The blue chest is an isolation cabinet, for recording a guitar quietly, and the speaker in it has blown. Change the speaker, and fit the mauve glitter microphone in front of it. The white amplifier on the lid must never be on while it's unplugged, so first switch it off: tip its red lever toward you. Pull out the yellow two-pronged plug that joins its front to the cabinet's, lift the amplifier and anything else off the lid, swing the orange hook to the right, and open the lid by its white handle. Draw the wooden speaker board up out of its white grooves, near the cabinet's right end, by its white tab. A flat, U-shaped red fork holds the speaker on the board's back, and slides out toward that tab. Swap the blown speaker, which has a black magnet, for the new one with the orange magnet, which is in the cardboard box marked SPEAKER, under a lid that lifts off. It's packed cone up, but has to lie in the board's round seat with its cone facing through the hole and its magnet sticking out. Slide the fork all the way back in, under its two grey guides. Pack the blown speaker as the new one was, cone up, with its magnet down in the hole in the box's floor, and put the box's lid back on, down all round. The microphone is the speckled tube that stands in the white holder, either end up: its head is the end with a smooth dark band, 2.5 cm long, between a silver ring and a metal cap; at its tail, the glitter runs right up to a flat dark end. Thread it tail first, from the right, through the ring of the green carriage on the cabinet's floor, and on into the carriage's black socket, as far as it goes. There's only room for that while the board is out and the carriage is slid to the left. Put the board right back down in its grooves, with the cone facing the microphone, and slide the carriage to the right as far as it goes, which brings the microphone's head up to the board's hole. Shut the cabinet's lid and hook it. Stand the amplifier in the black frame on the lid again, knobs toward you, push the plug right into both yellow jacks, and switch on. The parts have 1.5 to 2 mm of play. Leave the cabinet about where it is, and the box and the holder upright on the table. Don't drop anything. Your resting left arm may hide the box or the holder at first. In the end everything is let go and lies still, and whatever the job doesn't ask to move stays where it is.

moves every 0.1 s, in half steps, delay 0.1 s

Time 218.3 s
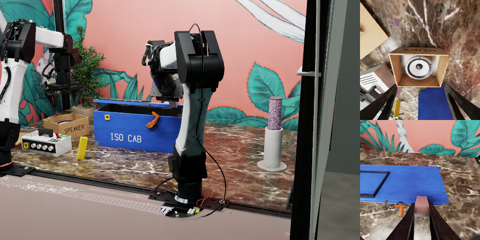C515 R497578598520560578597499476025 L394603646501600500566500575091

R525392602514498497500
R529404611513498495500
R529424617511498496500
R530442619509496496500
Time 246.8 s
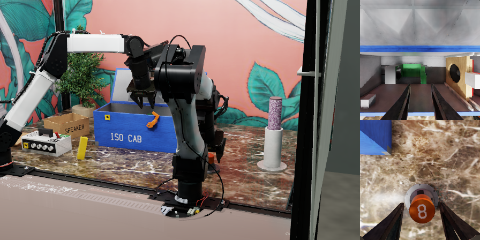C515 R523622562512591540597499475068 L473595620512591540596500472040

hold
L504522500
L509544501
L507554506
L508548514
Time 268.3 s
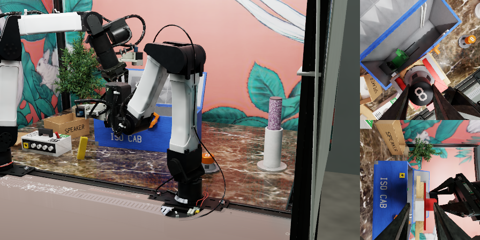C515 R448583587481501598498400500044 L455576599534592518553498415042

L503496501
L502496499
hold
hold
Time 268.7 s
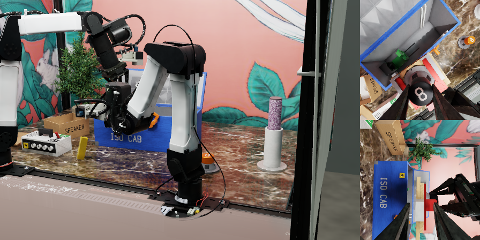C515 R448583587481501598498400500044 L456576599535592519553498415042

hold
R507498467
R513498433
R517500425
R522506438
R533504468484500504519
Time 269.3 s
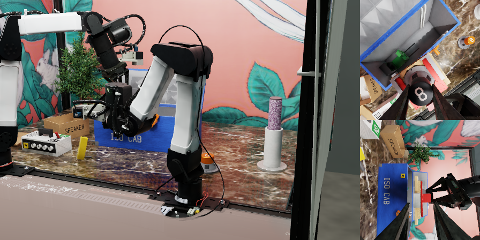C515 R448581577478499598501400499044 L456576599535592519553498415042

R542502480471494507519
R573502479455494517516
R593520476442494517506
R615546470430504518500
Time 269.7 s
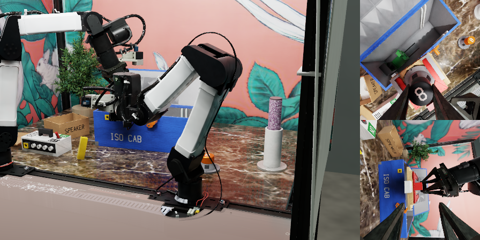C515 R459573575478506597513401509068 L456576599535592519553498415042

R626566461422510519500
R636580453413526524500
R642584446409538530500
R640580441411554542500 L479504456502524499490
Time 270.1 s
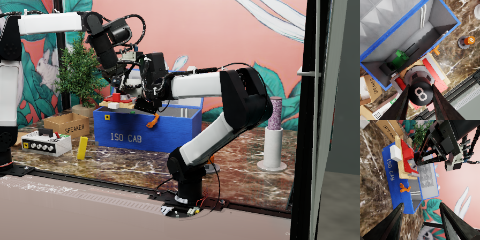C515 R483571572489531595533411532068 L456576599535592519553498415042

R639578437415564551500 L457510414502548499490
R625578434424574559500 L448524372502576499490
R613574436432580564500 L454530355499594498490
R593578441442582569500 L512552378501602497490
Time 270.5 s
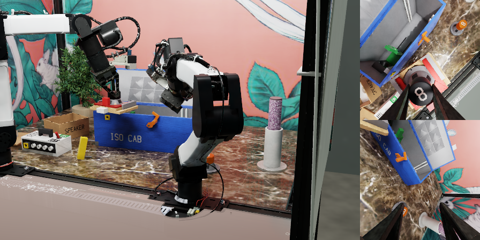C515 R506576567512557581564433537068 L449577586538592511533498406042

R587578448452586571500 L560574403501606497490
R579578453464590574500 L613596430501606497490
R572572458472592574500 L642614445500608500490
R568568466481592574500 L656616448499610498490
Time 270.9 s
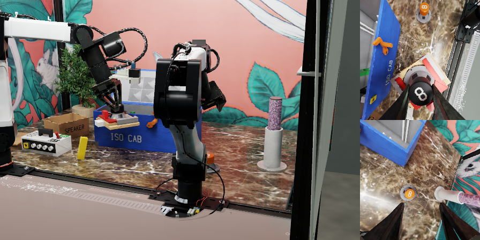C515 R527588560525581552595469502068 L460591571536593490478498403042

R566564471487594573500 L662600448499612492490
R534542483494564553500 L640586447498606488490
R504522492500532534500 L615584448495598491490
R481502501504508518500 L554582456493568498490
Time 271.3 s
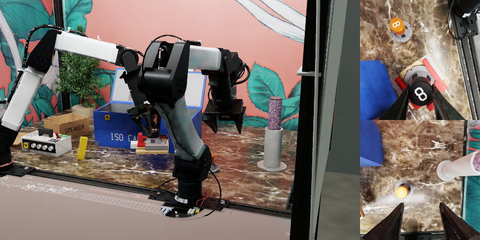C515 R538597556520591537593494464068 L488606566532591475434503425042

R483498500502502512500 L507580467491542505490
R486498497501500508500 L475562473491524510490
R488500496500500506500 L479548478490516508490
R490502495 L484544480492510507490
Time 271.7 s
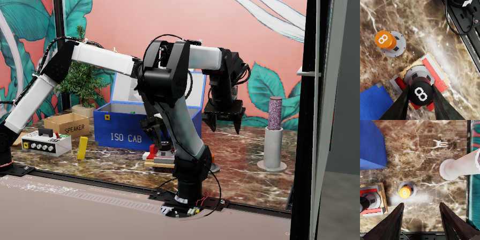C515 R536597556517591538593498463068 L491613565529591471424504436042

R492502496 L482546481491508510490
R497502497 L480550480491508510490
L480552480491508510490
L480548480490506512490
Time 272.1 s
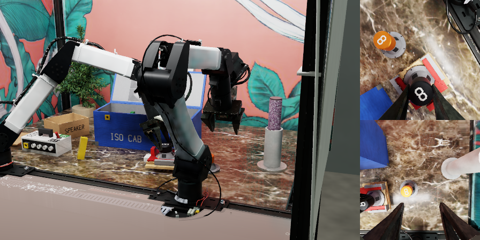C515 R535597556516591538593499463068 L491615565530591471423505437042

L480540482490506512490
L480536482489506511490
L480532482491506510490
L480532482491506510490
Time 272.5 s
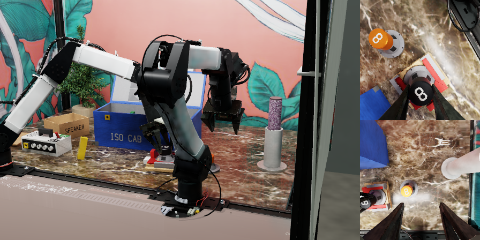C515 R535597556516591538593500463068 L492616565530591471423505437042

L478532481490506512490
L480530482492506512490
L482524487493504509490
L486514490496502508490
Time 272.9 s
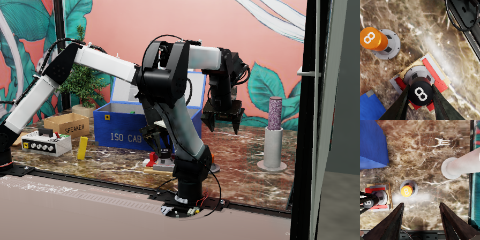C515 R535597556516591538593500463068 L491619563527591468421502438042

L486508492498502505490
L487508494498500507490
L487508494498500507490
L492506495498500505490
L497502497498500505490
L497502497498500505530
L500502500500500504530
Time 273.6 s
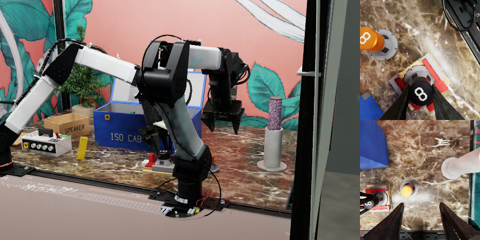C515 R535597556516591538593500463068 L490619562526591466421500439044

L503502503501500502526
L512498508
L516494513505498496500
L516494515507498495500
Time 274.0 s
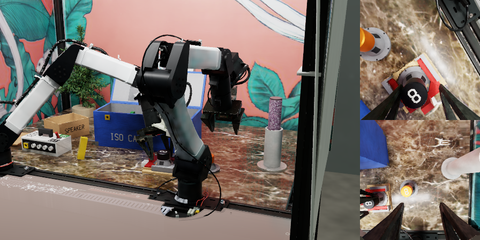C515 R535597556516591538593500463068 L488620561522591464421495439071

L514494514507498495500
L509498514506498498500
L507500512506498498500
L506500511
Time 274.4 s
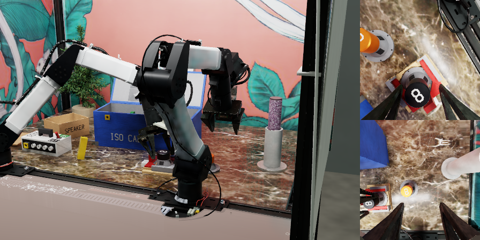C515 R535597556516591538593500463068 L489619561524591465421497439071

L502502506
L501500504
hold
hold
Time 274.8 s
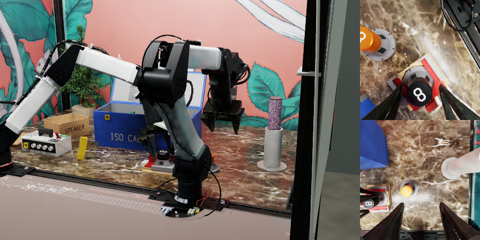C515 R535597556516591538593500463068 L490619562524591466421498439071

hold
hold
hold
hold
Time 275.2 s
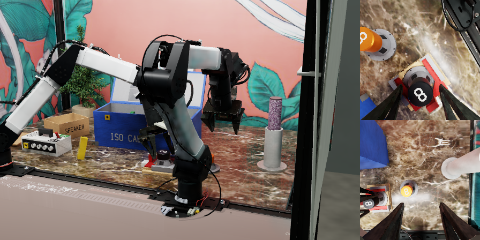C515 R535597556516591538593499463068 L490619562524591467421499439071

L500464500
L498430501
L500414500
L492418496
L475452497496488501495
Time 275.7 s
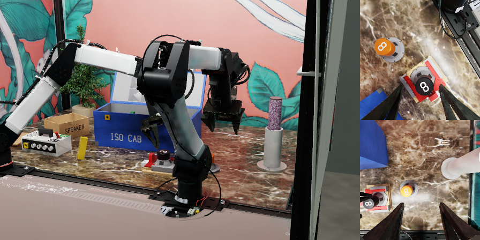C515 R535597556516591538593499463068 L493608563528590467421503439071

L466478500494478496495
L461484504489462487489
L480462510489452470491
L502446516486446456487
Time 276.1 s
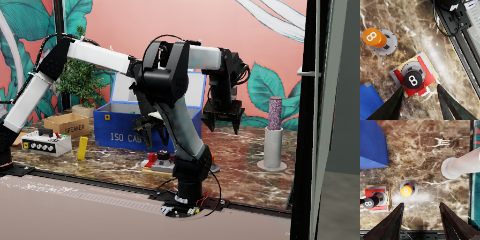C515 R535597556516591538593499463068 L483611561529590468429497430059

L516444520483442449492
L520458518480444448491
L520470518476446447495
L521486516471448447500
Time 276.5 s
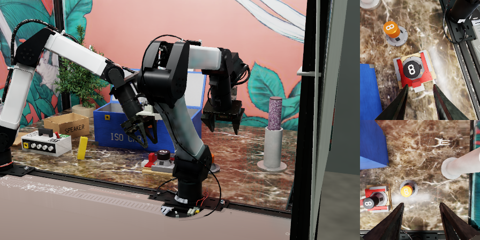C515 R535597556516591538593499463068 L480611563548583472447502415047

L523494517468450444500
L533476513477464451500
L540454510485478459500
L541438508492490467500
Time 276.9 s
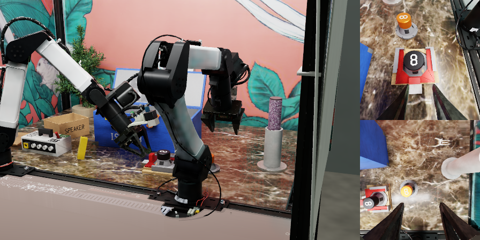C515 R535597556516591538593499463068 L479617565567570476468498405046

L527450505495494476500
L513462501496498484500
L509468501498498488500
L504474500498500490500
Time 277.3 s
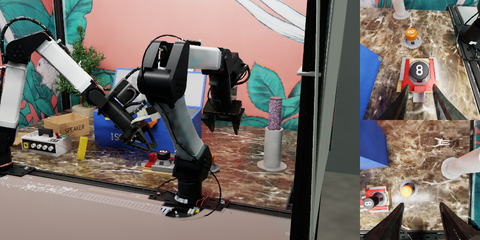C515 R535597556516591538593499463068 L482613565573565477470499404046

L503482501500500494500
L500492500
hold
hold
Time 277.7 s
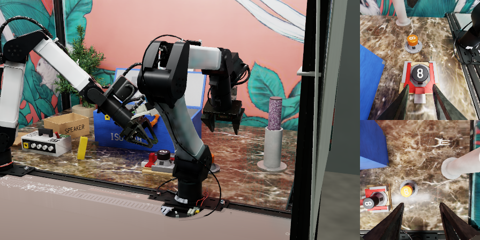C515 R535597556516591538593499463068 L482611565575562477471500404046

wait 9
L496518501
L496532501
L496536501
L503534503
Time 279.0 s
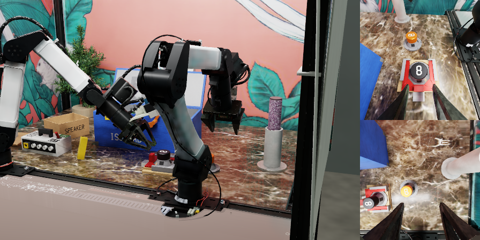C515 R535597556516591538593499463068 L481613565574563477471499404046

L508534505
L510536505
L508532505
L508530504
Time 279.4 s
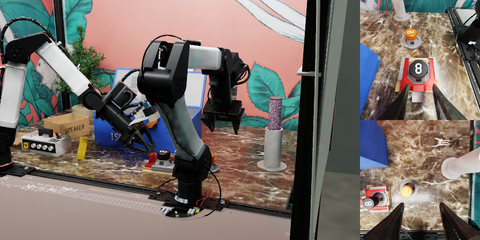C515 R535597556516591538593499463068 L481616565574563477471499404046

L506530504
L506534504
L506536504
L506530504
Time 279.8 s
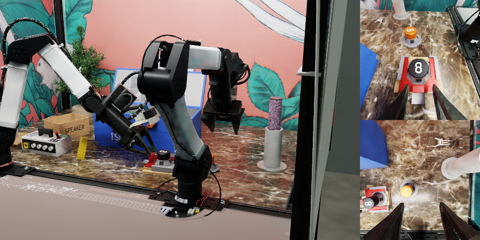C515 R535597556516591538593499463068 L481618565575562477471500404046

L506524504
L506518504
L506518504
L504520505
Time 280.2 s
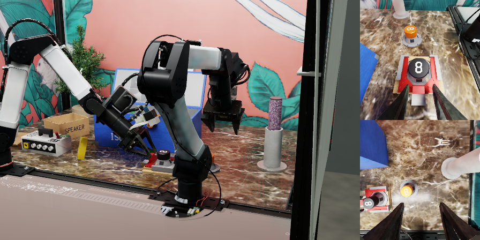C515 R535597556516591538593499463068 L481619565575562477471500404046

L503520503
L503518503
L503508501
hold
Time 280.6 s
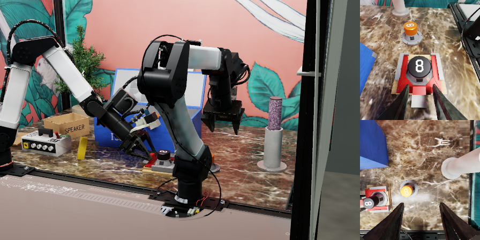C515 R535597556516591538593499463068 L481621565574563477471499404046

hold
hold
hold
hold
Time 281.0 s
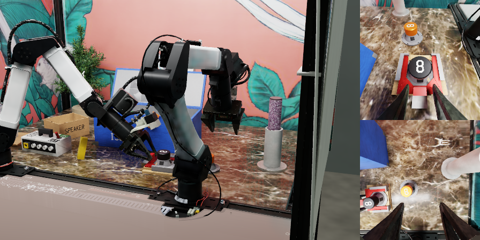C515 R535597556516591538593499463068 L482621565575562477471500404046

L500500500498502501460
L500500500498502501460
L500500500498502501475
L499500498500502500478
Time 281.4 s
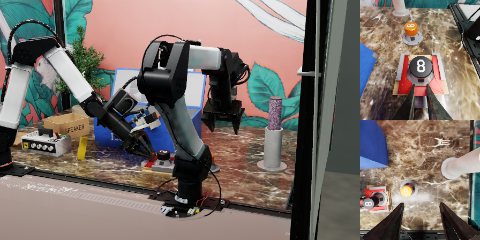C515 R535597556516591538593499463068 L482621566575562477470500405022

L501500497500500500478
L499500498500500500478
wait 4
L494500500
L488500502
L475500507
L461500510
L450500515
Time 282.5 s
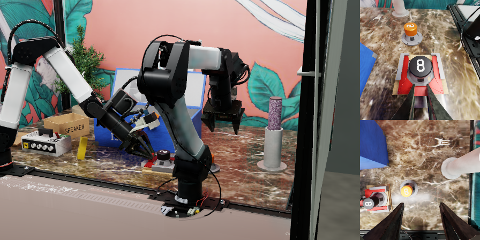C515 R535597556516591538593499463068 L480621566575561476470500405022

L446500516
L446500516
L444500515
L445500514
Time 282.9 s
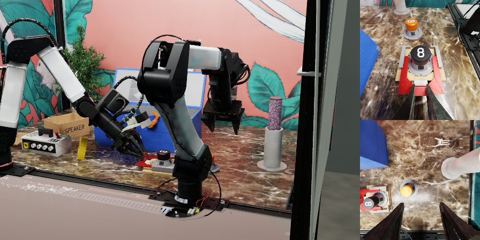C515 R535597556516591538593499463068 L473621568575561476470500405022

L449498513
L457498510
L469498508
L472498506
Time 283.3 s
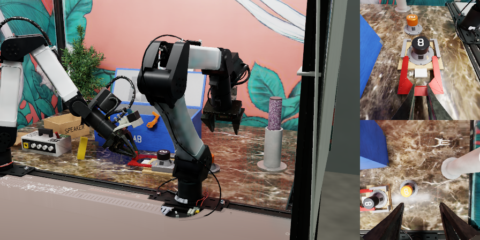C515 R535597556516591538593499463068 L467621570575561476470500405022

L474498505
L470498505
L470498505
L470498505
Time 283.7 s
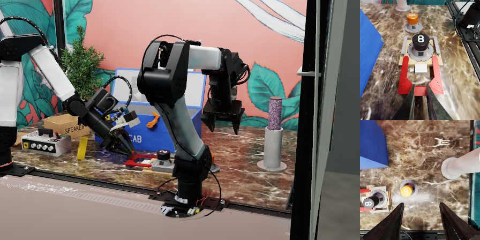C515 R535597556516591538593499463068 L465621571575561476470500405022

L474498504
L480498503
L485498501
L487498500
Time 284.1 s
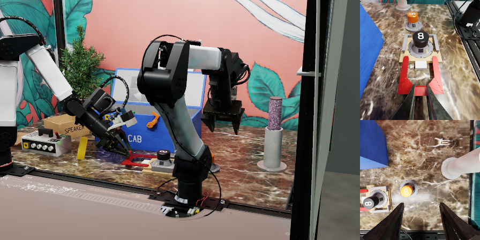C515 R535597556516591538593499463068 L463621571575561476470500405022

L487496500
L487496500
L489498500
L496498500
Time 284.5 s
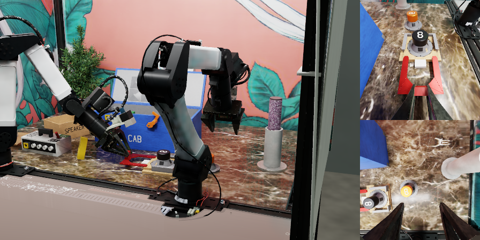C515 R535597556516591538593499463068 L462621571575562476470499405022

hold
hold
hold
R464506501497502503500
R428512501491504505500
